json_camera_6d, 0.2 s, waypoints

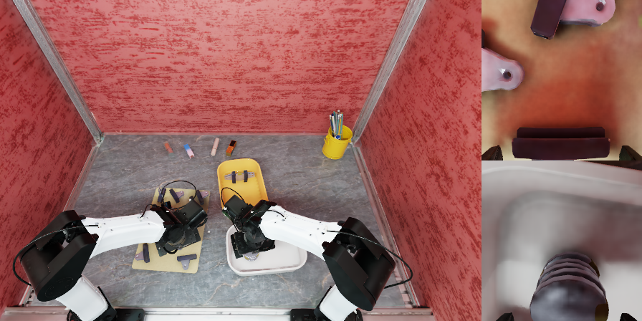R 32 272 845, -5 56 83, 97 -19 18, 65. L -203 262 896, -12 38 92, 91 -32 26, 79. Camera 888, 0 -63 -77
{"right": {"position": [0.032, 0.272, 0.845], "rotation": [-0.257, -0.808, 0.530, 0.965, -0.188, 0.182], "gripper": 0.065}, "left": {"position": [-0.203, 0.262, 0.896], "rotation": [-0.389, -0.868, 0.307, 0.913, -0.319, 0.256], "gripper": 0.079}}

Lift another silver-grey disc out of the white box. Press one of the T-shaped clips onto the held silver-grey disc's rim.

{"right": {"position": [0.032, 0.276, 0.851], "rotation": [-0.256, -0.800, 0.543, 0.966, -0.193, 0.171], "gripper": 0.066}, "left": {"position": [-0.203, 0.266, 0.902], "rotation": [-0.375, -0.868, 0.326, 0.919, -0.301, 0.255], "gripper": 0.079}}
